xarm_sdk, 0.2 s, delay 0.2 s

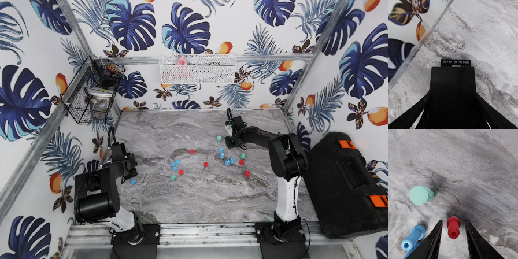R 455 -161 29, 41 13 -90, 30 -96 0, 41. L 332 421 42, 53 30 -80, 48 -88 -2, 67. Camera -130 45 881, 63 0 -77, -1 -100 -2
right.set_servo_cartesian([455.1, -160.8, 28.6, 180.0, -25.2, 17.2])
right.set_gripper_position(375)
left.set_servo_cartesian([332.1, 420.8, 42.2, -178.7, -37.2, 27.6])
left.set_gripper_position(619)

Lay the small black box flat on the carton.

right.set_servo_cartesian([454.8, -160.9, 28.2, 180.0, -25.2, 17.2])
right.set_gripper_position(364)
left.set_servo_cartesian([337.9, 419.8, 44.4, -180.5, -38.7, 27.2])
left.set_gripper_position(243)
